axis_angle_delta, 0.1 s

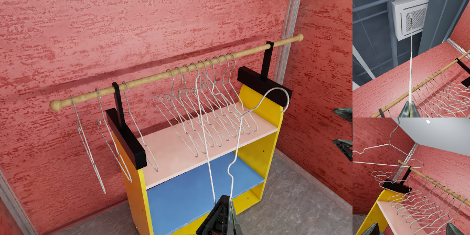R 234 -163 602, 51 80 32, 60 -59 53, 70. L 208 157 580, 51 -51 69, -7 -83 -56, 2. Camera -2 351 952, 73 -37 -57, -47 -88 -3

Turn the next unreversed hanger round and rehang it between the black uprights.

right position: 1.7 -1.3 -0.6; rotation: 0.59 0.74 0.31 30.5; gripper: 7.0
left position: 0.6 2.7 -1.1; rotation: -0.89 0.44 -0.11 27.4; gripper: 0.0
